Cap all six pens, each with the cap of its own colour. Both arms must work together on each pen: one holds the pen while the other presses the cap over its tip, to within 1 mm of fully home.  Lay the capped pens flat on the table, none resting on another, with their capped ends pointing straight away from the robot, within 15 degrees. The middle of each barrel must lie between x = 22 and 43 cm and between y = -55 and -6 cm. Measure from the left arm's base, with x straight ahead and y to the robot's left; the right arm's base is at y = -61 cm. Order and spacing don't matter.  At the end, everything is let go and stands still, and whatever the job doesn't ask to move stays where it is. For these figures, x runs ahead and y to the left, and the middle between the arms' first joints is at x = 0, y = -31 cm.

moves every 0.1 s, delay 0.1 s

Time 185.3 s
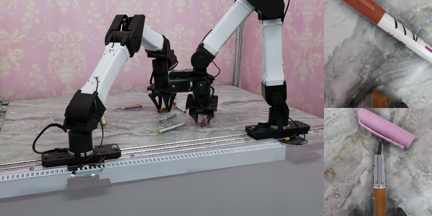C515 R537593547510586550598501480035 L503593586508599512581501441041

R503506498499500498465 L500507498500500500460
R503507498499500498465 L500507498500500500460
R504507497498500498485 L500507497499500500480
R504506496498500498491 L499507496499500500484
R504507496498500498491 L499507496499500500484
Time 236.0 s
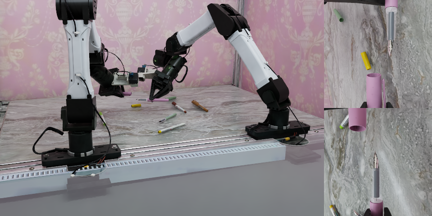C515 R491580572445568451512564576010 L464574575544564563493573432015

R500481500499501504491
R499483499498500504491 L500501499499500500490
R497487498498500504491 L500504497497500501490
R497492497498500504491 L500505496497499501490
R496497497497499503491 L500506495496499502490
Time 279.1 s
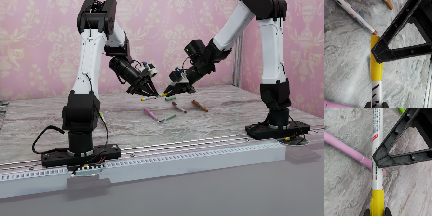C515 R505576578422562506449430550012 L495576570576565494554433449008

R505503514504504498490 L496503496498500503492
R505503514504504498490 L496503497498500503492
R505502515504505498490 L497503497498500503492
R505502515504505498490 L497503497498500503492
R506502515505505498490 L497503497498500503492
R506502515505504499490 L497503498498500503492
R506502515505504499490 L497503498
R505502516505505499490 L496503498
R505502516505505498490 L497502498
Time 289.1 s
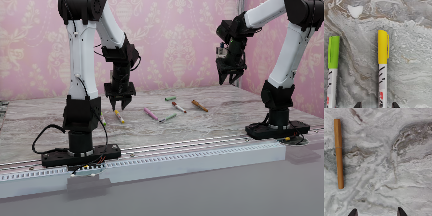C515 R560566585487588546596500528036 L461584558484589543595502531027

R471495480497523499500 L504474513506513500500
R473497480497524499500 L506478515506517500500
R474498479497525498500 L505479516506518499500
R473499479497525498500 L506479518507520499500
R474500479497525498500 L506477520508520499500
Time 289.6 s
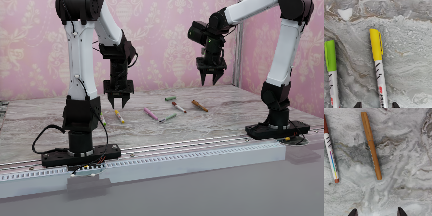C515 R543566577495590544600501509036 L461582558491590543599502516027

R475502478497524498500 L507477521508521498500
R476503478497524498500 L508476522509521498500
R475504477497523497500 L508476523509521498500
R475505477498522497500 L508477523509521498500
R476507477498522496500 L508478523509521499500
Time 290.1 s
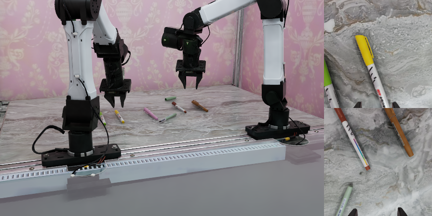C515 R526568569504592539599502485036 L461581559503591542600500494027

R477508477498521496500 L508480521508521499500
R490504483498516495500 L507484518507516499500
R490505483498516495500 L507486517506516499500
R488507480497516495500 L506488516506516499500
R479511476496517495500 L505487517506518499500
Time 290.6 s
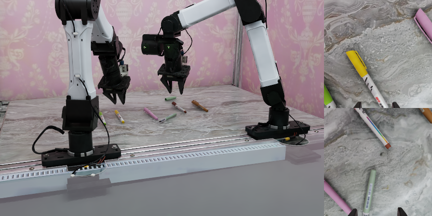C515 R513571563510593536593504465036 L462579562512590543597499474027

R488511478496513495500 L505487516506515499500
R497514482496511494500 L506486517505518499500
R503515486496510494500 L507487517505521499500
R504512489497507494500 L506487516505518499500
R506512491497504494500 L506489514505521499500
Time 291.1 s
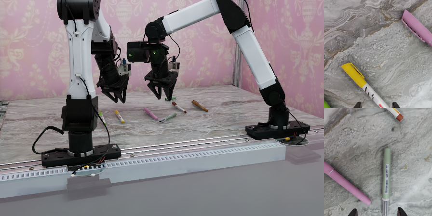C515 R504576558513594533587504451036 L462579565521589540590498457027

R510509492498502494500 L507489514505524499500
R510505494498501494500 L506489516505527499500
R510505494498500494500 L506490516505529499500
R511505494498499494500 L507491514504531499500
R511504494498499494500 L508491512504531498500
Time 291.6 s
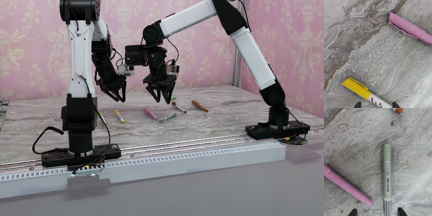C515 R503578557514594532586505448036 L462579569531589532575497434027

R512504494498499493500 L508492511503531498500
R513504494498499493500 L508493509503531498500
R513504494498499493500 L508494508503531498500
R513504494498499493500 L508495506503531498500
R513504494498499493500 L507495505502531497500
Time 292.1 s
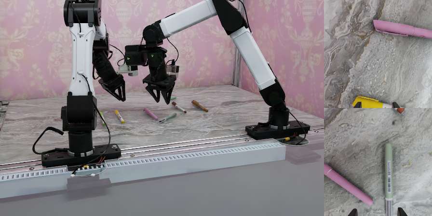C515 R503578557514594532586505448036 L463579574541589520549497413027

R513504494498499493500 L507495505502531497500
R512504494498499493500 L507495503501525497500
R511504495498499494500 L506495499501520497500
R509504496498500495500 L506494495500513497500
R507503497499500496500 L506493497500508496500
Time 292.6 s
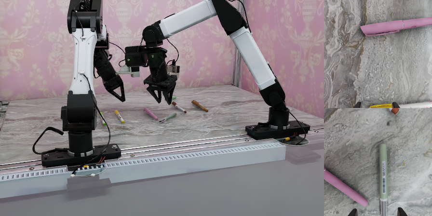C515 R504578557516594531586502449036 L464580577545589508521498402027

R506502498499500497500 L505493499501504496500
R505502498499500497500 L505493501501502496500
R505502498 L505493502501502497500
R505502498 L505494502501501497500
R504502498 L504494502501501497500
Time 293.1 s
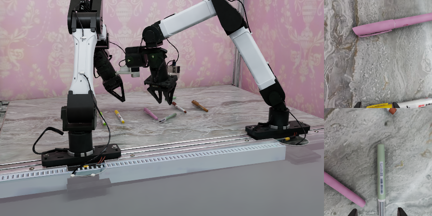C515 R505579556517594531586501449036 L464580576545589505516498401027

R505502498 L504494503501501497500
R504502498 L504493503501501497500
R504501498 L504493503501501497500
R504501498 L504493503501501497500
R504501498 L505493503501501497500
R504501498 L505494504501501497500
R504501498 L504495503501501497500
R503501499 L504496502501501497500
R503501499 L504497501
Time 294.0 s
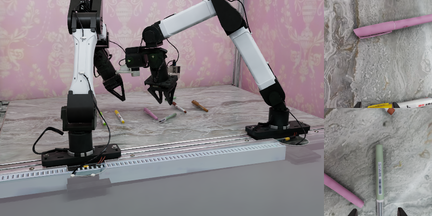C515 R505579556518594530586500449036 L464579577546589505516498401027

R502501499 L504496501
R502501499 L503497501
R502501499 L503497501
R502501499 L503497501
R502500499 L503497501
R502500499 L503497501
L503497501
L502498501
L501498501
L500498501
